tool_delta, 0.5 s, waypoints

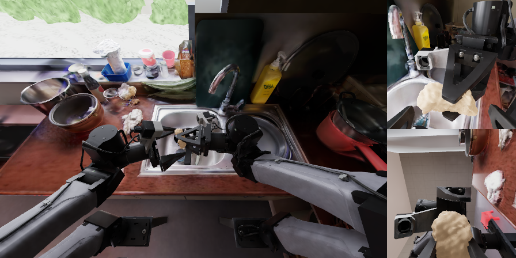R -39 349 194, -99 1 10, 1 100 -2, 31. L -53 360 189, 93 13 35, 36 -2 -93, 91. Camera 760, 0 83 55, 100 0 0

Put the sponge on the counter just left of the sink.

R500500500500500500469 L510496507502503502501
